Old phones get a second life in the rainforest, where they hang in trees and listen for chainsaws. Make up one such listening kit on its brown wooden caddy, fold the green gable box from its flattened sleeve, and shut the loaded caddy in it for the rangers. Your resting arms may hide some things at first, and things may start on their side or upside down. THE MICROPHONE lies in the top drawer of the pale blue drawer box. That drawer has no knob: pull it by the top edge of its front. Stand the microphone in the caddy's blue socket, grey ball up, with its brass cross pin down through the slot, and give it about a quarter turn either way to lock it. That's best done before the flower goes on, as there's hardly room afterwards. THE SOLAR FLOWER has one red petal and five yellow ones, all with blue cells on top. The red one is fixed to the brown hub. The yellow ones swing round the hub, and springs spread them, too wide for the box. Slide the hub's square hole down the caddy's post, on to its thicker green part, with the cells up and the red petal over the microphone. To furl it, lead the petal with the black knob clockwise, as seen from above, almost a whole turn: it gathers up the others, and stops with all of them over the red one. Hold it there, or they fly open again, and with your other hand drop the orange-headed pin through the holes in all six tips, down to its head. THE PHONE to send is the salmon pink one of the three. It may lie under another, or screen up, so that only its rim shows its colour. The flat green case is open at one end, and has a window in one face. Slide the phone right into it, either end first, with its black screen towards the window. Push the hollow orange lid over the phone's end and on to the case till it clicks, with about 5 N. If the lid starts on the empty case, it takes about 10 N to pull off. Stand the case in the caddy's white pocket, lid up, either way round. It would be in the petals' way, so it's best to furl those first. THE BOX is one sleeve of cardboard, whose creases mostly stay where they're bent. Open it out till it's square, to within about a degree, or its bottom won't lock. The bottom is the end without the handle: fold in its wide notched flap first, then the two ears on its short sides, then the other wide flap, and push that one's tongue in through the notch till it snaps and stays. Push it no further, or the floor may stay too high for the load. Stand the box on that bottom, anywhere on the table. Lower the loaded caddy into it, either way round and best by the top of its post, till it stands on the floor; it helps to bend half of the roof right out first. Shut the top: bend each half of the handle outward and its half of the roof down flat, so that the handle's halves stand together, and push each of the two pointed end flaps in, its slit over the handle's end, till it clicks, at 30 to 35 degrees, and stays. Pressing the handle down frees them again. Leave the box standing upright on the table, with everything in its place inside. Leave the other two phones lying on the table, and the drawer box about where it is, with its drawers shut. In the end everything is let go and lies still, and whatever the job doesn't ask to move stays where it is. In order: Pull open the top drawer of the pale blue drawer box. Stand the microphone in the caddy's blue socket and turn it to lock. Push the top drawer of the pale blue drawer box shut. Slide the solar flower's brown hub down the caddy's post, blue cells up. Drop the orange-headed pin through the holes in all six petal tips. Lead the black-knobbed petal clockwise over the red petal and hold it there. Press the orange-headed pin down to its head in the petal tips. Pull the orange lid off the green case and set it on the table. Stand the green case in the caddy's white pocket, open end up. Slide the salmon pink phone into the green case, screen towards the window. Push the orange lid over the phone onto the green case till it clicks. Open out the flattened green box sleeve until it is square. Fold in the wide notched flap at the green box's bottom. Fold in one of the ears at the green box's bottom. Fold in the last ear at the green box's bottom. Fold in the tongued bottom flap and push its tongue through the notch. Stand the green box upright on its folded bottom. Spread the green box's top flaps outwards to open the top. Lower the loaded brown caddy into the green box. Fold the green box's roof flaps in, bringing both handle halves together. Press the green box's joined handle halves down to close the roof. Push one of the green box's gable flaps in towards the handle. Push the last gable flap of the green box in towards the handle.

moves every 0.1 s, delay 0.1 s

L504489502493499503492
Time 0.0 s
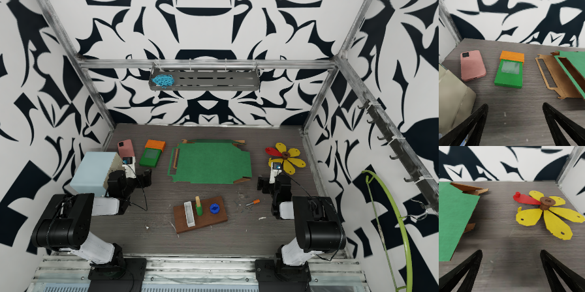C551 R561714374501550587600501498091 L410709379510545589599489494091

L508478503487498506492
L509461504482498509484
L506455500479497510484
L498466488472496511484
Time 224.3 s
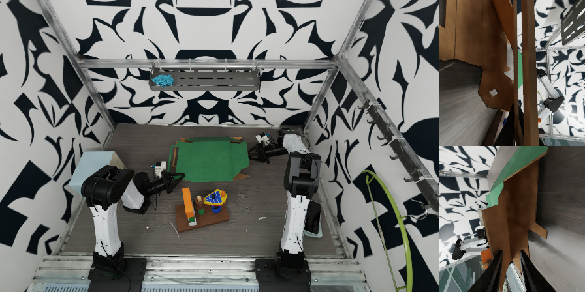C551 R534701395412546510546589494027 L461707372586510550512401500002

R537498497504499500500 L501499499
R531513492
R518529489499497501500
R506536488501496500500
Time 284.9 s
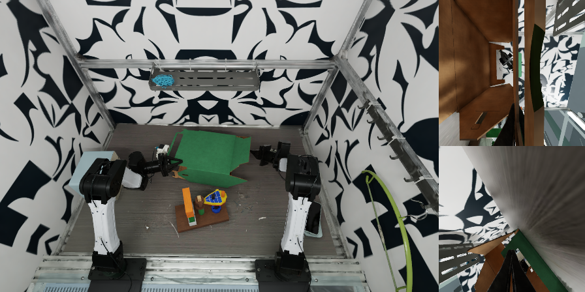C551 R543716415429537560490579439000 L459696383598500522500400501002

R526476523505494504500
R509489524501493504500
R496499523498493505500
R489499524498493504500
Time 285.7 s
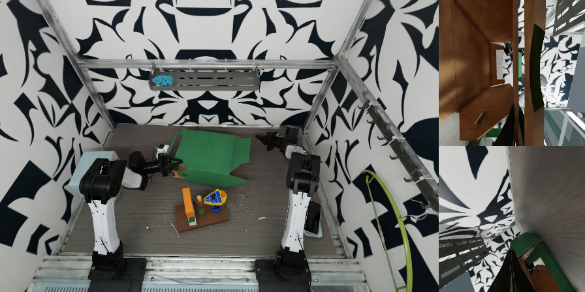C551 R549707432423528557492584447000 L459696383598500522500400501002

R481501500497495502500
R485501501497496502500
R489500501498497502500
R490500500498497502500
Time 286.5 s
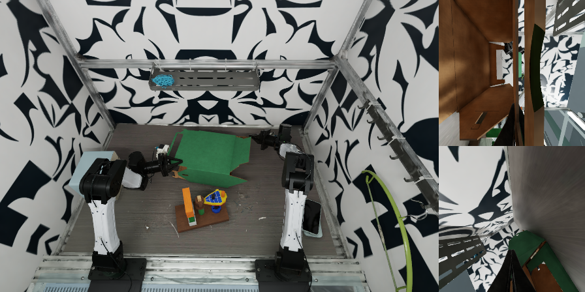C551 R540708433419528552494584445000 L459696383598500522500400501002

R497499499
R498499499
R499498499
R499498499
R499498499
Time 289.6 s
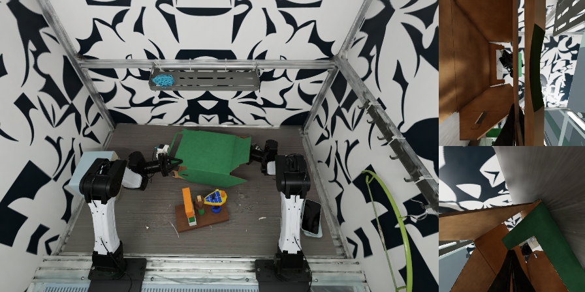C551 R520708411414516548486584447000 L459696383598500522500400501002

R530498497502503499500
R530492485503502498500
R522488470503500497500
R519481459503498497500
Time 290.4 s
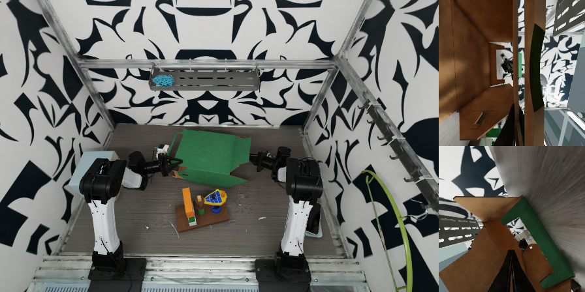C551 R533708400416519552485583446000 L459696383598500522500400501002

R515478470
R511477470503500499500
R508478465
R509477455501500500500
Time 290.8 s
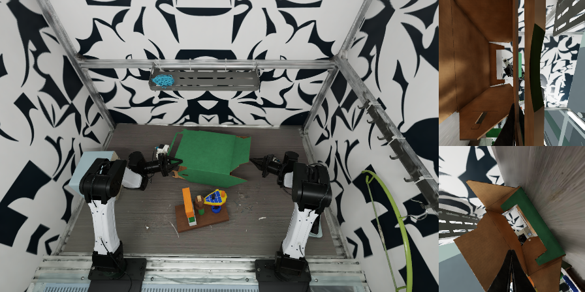C551 R537703390417519553485583446000 L459696383598500522500400501002

R508478467
R503480467503499500500
R498483463503499499500
R496484453
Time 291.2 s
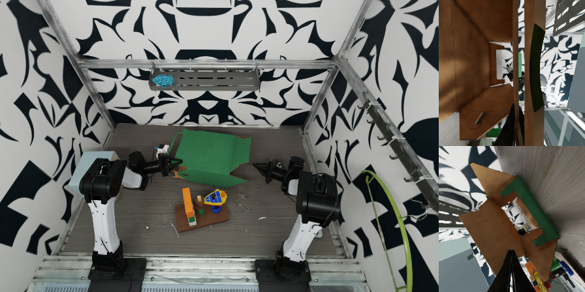C551 R539698380418519554484582446000 L459696383598500522500400501002

R498484465503499499500
R492490468504498498500
R485499467503497497500
R479504459502497497500
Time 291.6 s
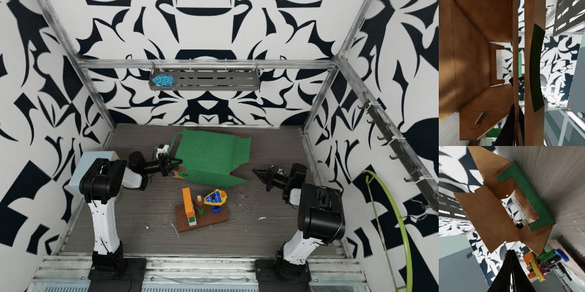C551 R537695369418519553484583446000 L459696383598500522500400501002

R475512470502498495500
R474521483502499493500
R475528494501500491500
R486524509501502493500
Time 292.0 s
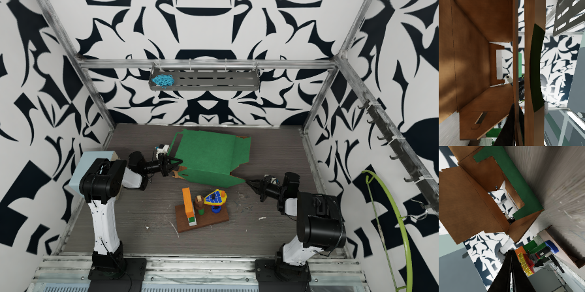C551 R528700359415523548490582443000 L459696383598500522500400501002

R496516522502503494500
R501506533504504496500
R500497539506503496500
R494496536507502498500
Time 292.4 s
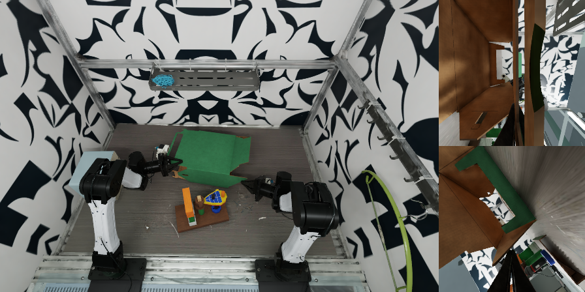C551 R525707364417528548492580440000 L459696383598500522500400501002

R490497533506502500500
R485499528507502505500
R482496525509502510500
R478493521509502509500
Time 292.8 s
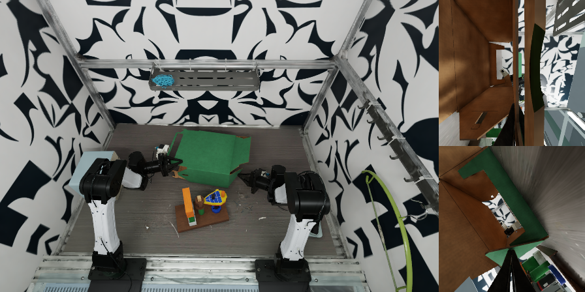C551 R521709373416525548491581443000 L459696383598500522500400501002

R476487519509503506500
R483480516509503503500
R491480512508503502500
R498485509506503501500
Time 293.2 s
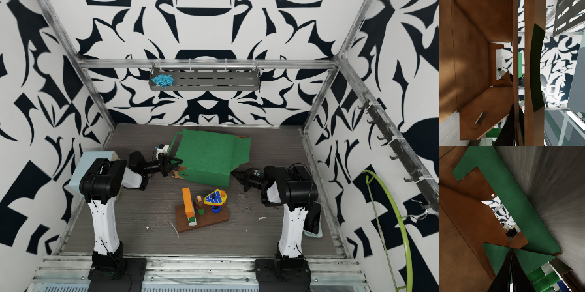C551 R515710377415519549486582445000 L459696383598500522500400501002

R500489506505502500500
R513490500505501500500
R527489494506501499500
R538482495508501498500
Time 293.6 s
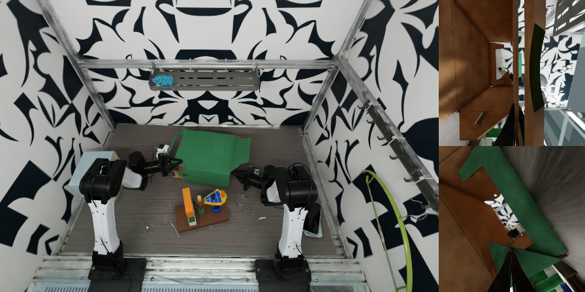C551 R515709378415518550485583446000 L459696383598500522500400501002

R545477495510500497500
R538474496511498496500
R531472496510496496500
R528470498509496496500
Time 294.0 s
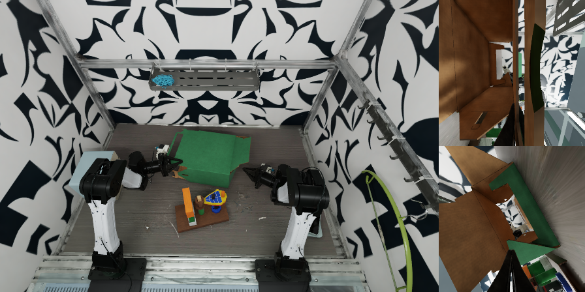C551 R529704379418515555485587453000 L459696383598500522500400501002

R527466501509496496500
R525460503510496495500
R522459503510496495500
R518460502509496495500
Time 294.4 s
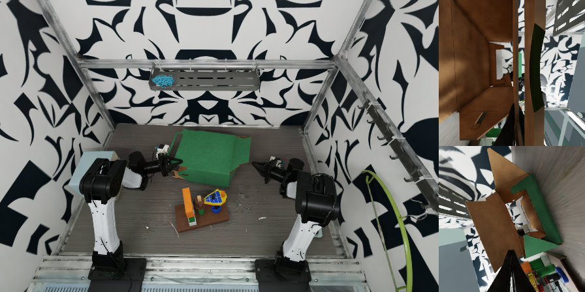C551 R538694381418513556489592462000 L459696383598500522500400501002

R509459503509496493500
R501458505508497492500
R496458505509497491500
R485468509508497489500
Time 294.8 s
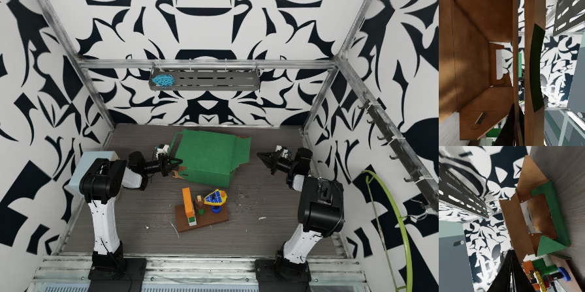C551 R542681385418513555496596471000 L459696383598500522500400501002

R473480512507496488500
R468489513506496487500
R479495508504499490500
R488506508502501491500
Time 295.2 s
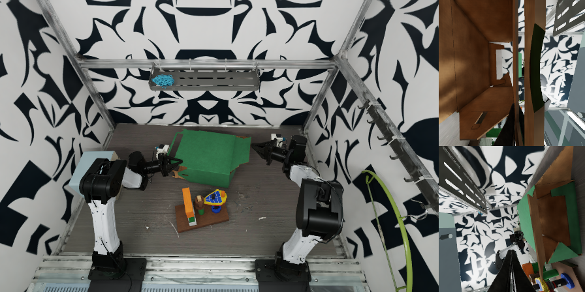C551 R533673389416517551507598481000 L459696383598500522500400501002

R492514508501501492500
R490514509502500492500
R489512508502499492500
R492510506502500493500
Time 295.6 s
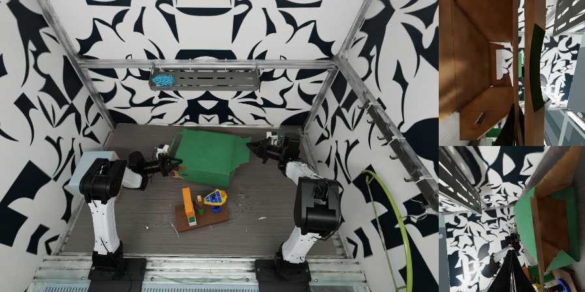C551 R530676392417522551514597482000 L459696383598500522500400501002

R494507506502500494500
R495507505502500495500
R495507505502500495500
R495507505502500495500
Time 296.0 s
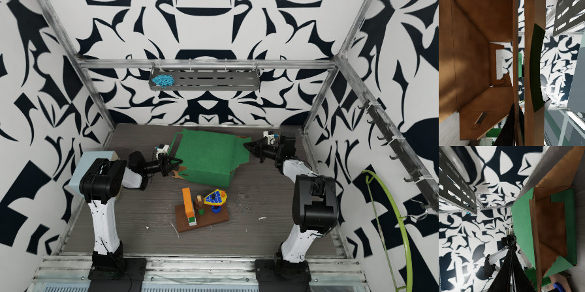C551 R527678393417525551518597483000 L459696383598500522500400501002

R495505505502500496500
R497503503501500497500
R499501502
hold
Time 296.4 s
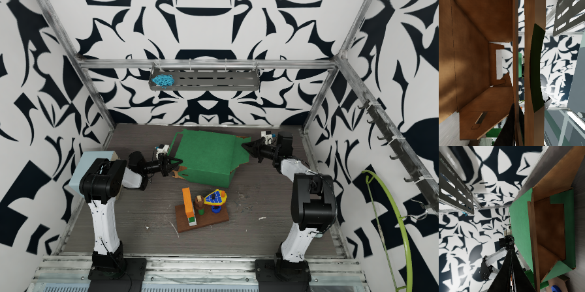C551 R526680394418526550521596484000 L459696383598500522500400501002

hold
hold
hold
R509489517502501500500
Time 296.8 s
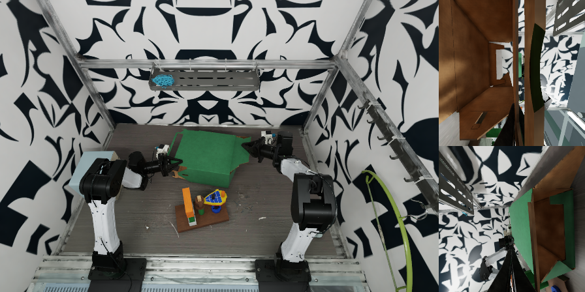C551 R526680394418527551521596484000 L459696383598500522500400501002

R518478534503501502500
R524475544503501503500
R526481541502501504500
R524489533499500504500
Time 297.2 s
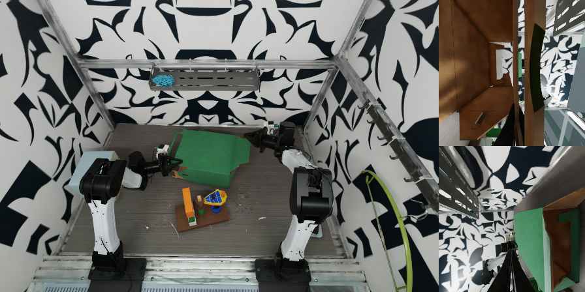C551 R529673406419524553521597489000 L459696383598500522500400501002

R520498531497498504500
R518502533497498505500
R518504534498497505500
R516514533498497504500
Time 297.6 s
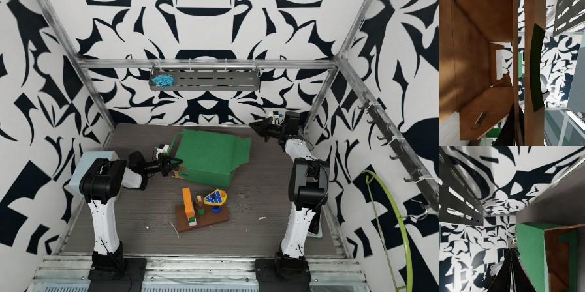C551 R536671419419521554519598492000 L459696383598500522500400501002

R514519533498496504500
R511523531498496503500
R506529526497495503500
R503534522497495502500
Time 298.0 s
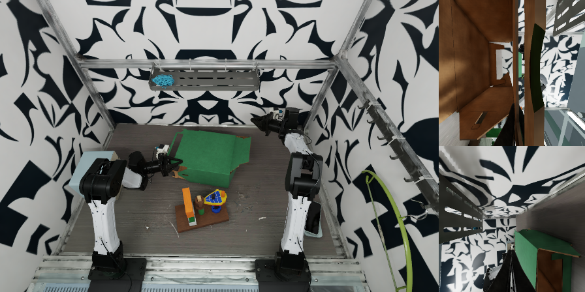C551 R539677432417519552518598493000 L459696383598500522500400501002

R501536519498494502500
R497540514498493502500
R494542510498493502500
R492540506498493502500
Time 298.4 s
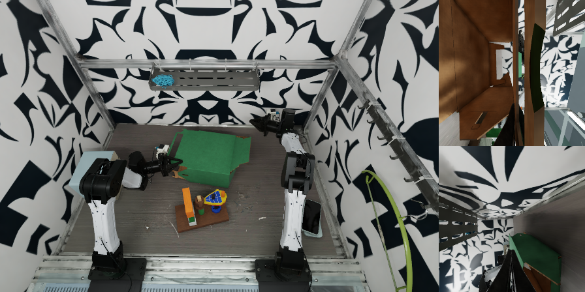C551 R539689440415519549517598492000 L459696383598500522500400501002

R493528502498494502500
R491522499499494501500
R491518497499494501500
R492517497500494501500
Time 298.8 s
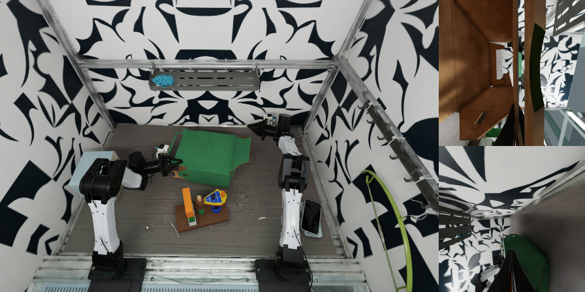C551 R538699442414520546517598491000 L459696383598500522500400501002

R494519496499494502500
R495519495498495502500
R495517495498495502500
R495513496498495502500
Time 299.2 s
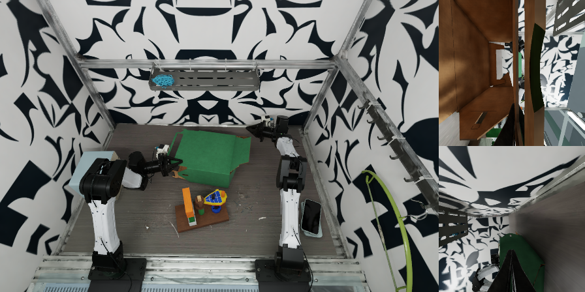C551 R537704442412520544518598491000 L459696383598500522500400501002

R495510496499495502500
R495511495499496502500
R495512494498496502500
R496511495498496502500
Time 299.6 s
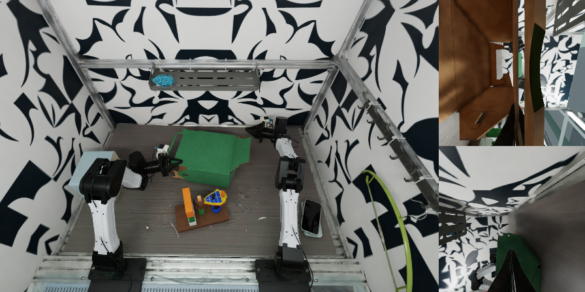C551 R536706443412519543518598492000 L459696383598500522500400501002

R497510495498497502500
R497508495498497502500
R498505495499497502500
R498504495499497502500
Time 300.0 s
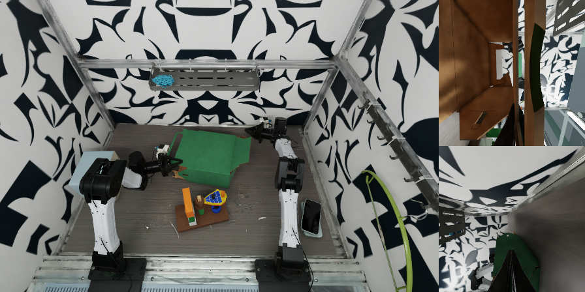C551 R536708443411520542518598492000 L459696383598500522500400501002

R498504495499497502500
R498504495499498501500
R499505496
R499505497
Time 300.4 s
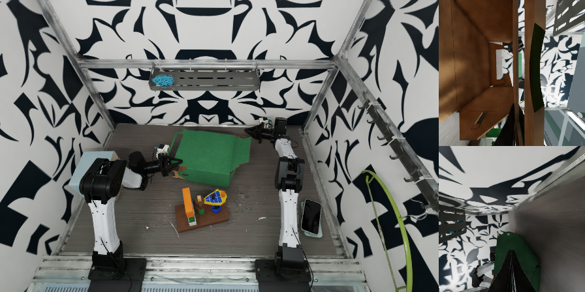C551 R535708442410519540517598492000 L459696383598500522500400501002

R500502499
hold
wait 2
R500499492
R501499484
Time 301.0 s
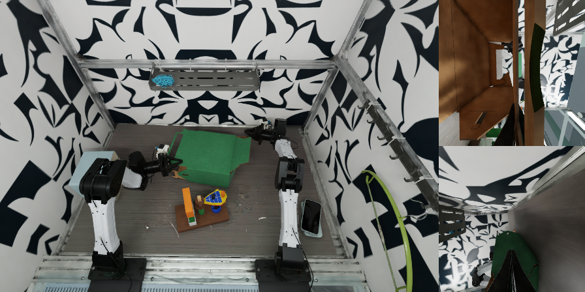C551 R535709441410519540516598491000 L459696383598500522500400501002

R504494476
R509473478506500500500
R510457481511500499500
R509459480511500499500
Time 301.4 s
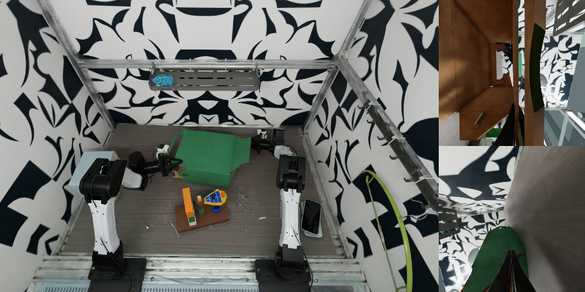C551 R534718431410521537516597482000 L459696383598500522500400501002

R507466478510500499500
R505472477508501500500
R501474478508501500500
R496474479508501500500
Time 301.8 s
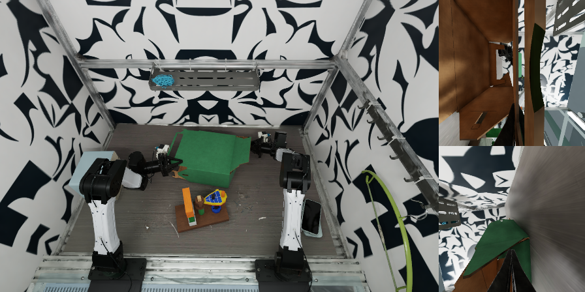C551 R533716422409521537516597484000 L459696383598500522500400501002

R491472483508501500500
R487473486507502499500
R481474490507502499500
R476476493506502499500
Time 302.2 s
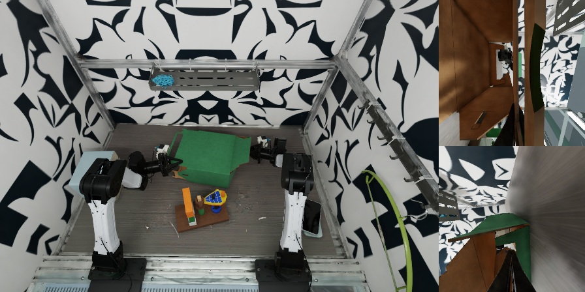C551 R530715413409520537515598486000 L459696383598500522500400501002

R475477499506503499500
R477478504505504499500
R488477508505505499500
R497477510504505499500
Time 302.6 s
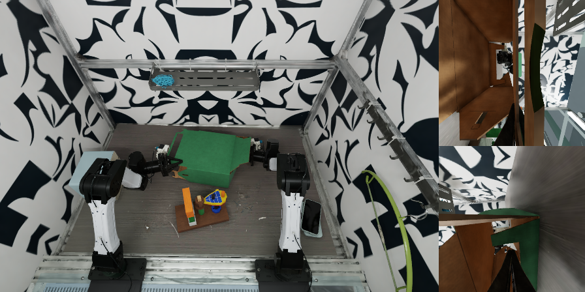C551 R521715410408519535516598488000 L459696383598500522500400501002

R504477511504505499500
R506478510504505499500
R519475510504505500500
R532472511504505500500
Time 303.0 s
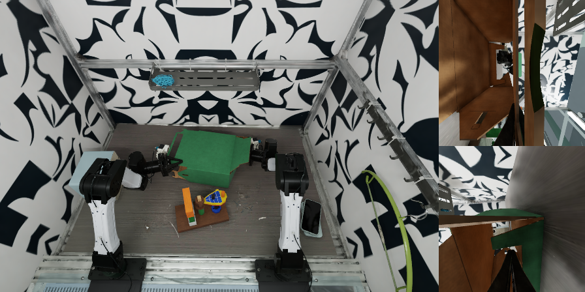C551 R520714410409519536516598489000 L459696383598500522500400501002

R538464507504504500500
R542460502502504501500
R530463499502502501500
R523459494503501501500
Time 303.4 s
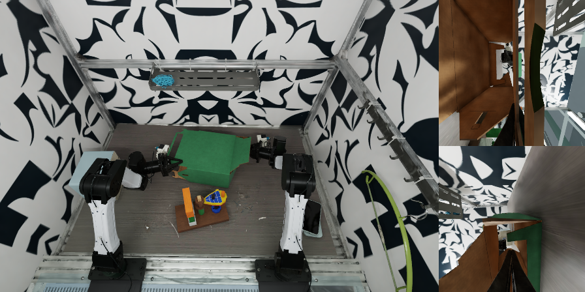C551 R530707412411518542516598490000 L459696383598500522500400501002

R521459490502501501500
R520464488
R522461487500502502500
R526460486500503502500
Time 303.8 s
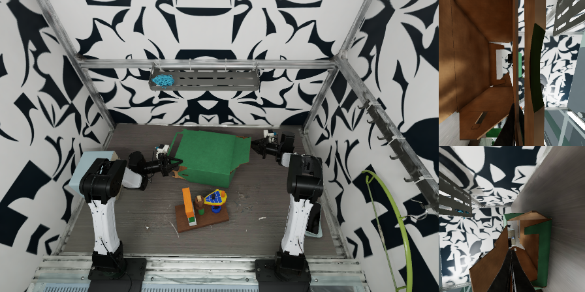C551 R536696411412516544515599493000 L459696383598500522500400501002

R525462485499503502500
R520458483499502502500
R515456479499502502500
R512459477498502501500
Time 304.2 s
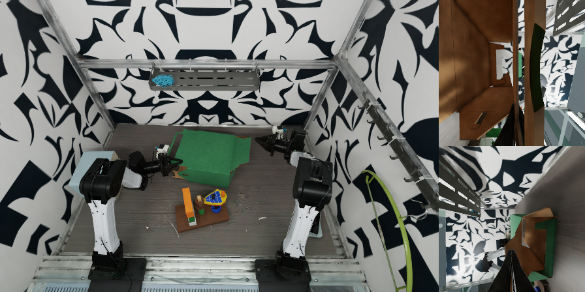C551 R543685407413515548514599495000 L459696383598500522500400501002

R495466478497502499500
R480473480495502497500
R476484484494502497500
R468496487493503494500
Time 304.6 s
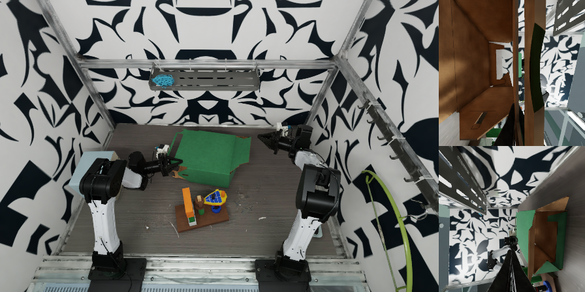C551 R542673401414515549515599495000 L459696383598500522500400501002

R469506490492504492500
R472511492492505491500
R479509494494505492500
R489511494494505492500
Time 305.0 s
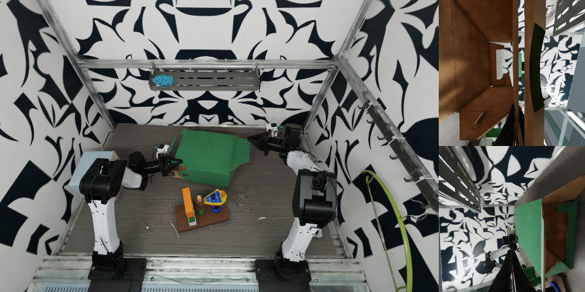C551 R530673398415523547520597489000 L459696383598500522500400501002

R496513494495505492500
R499513494495504492500
R499512494496503493500
R499509494497503494500
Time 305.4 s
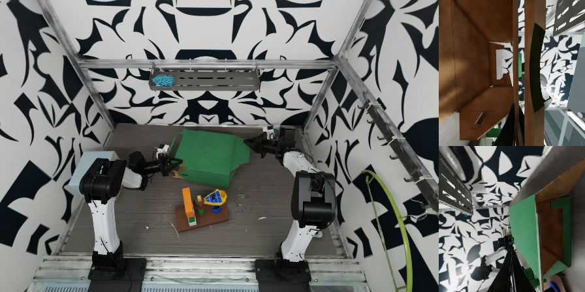C551 R528678397418531548526595483000 L459696383598500522500400501002

R499508493497502494500
R499507493497502495500
R499506494498502495500
R499504495499502495500
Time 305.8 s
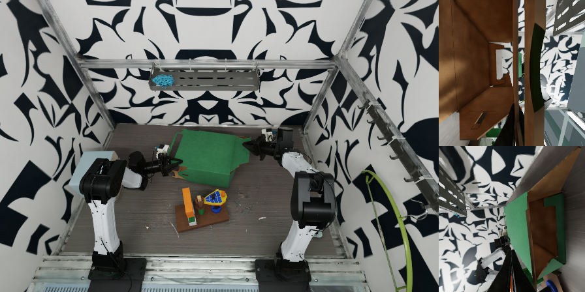C551 R527681396419535548529594480000 L459696383598500522500400501002

R500501495499502496500
R500498497500501497500
R501497497
R501497497
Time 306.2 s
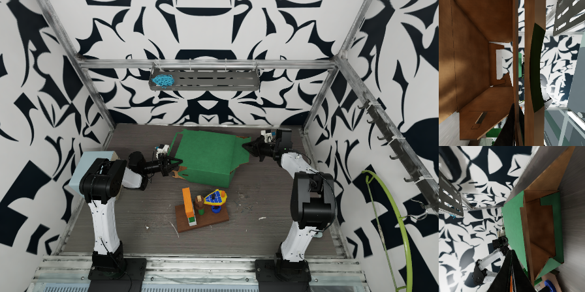C551 R527682395421538548531593479000 L459696383598500522500400501002

R501497497
R501497498
R500498498
hold
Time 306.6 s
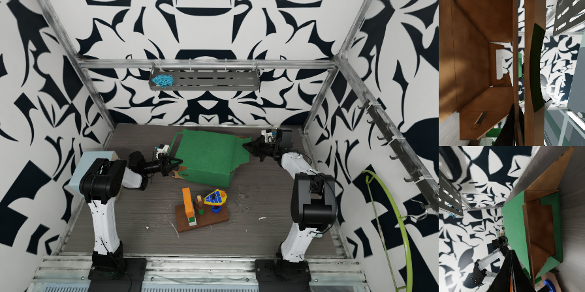C551 R527681395421538548532592479000 L459696383598500522500400501002

hold
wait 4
R506493513500501502500
R512487525501502503500
R517480537501503505500
